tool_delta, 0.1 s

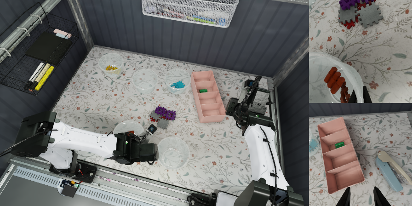R 333 672 410, 13 70 70, 97 7 -25, 35. L -62 792 293, 17 80 58, 76 27 -60, 8. Camera 864, 0 85 53, 100 0 0

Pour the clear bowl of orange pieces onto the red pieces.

R500500500500500500501 L505499490500499500497
